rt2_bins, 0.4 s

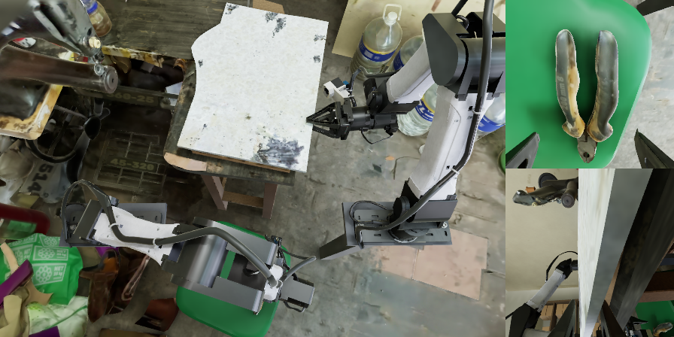R 252 -133 15, -4 100 -8, -1 -8 -100, 22. L -111 -19 -216, 0 1 -100, -26 -96 -1, 91. Camera -117 2 716, 34 1 -94, 0 -100 -1

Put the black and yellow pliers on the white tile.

0 127 128 129 129 130 129 115 128 130 106 128 128 128 0
